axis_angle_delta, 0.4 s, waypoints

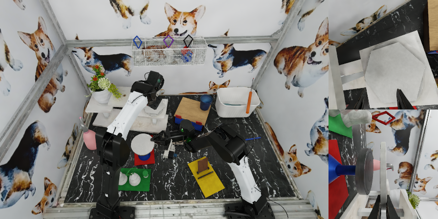R 316 123 122, -15 99 0, -4 0 100, 7. L 485 130 234, 57 4 -82, -40 -85 -33, 44. Camera -129 67 884, 65 -1 -76, -3 -100 -1

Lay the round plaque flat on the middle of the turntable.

right position: -0.2 0.1 -2.2; rotation: -0.67 0.72 0.18 2.7; gripper: 0.0
left position: 0.0 0.0 0.0; rotation: 0.16 -0.86 0.48 0.1
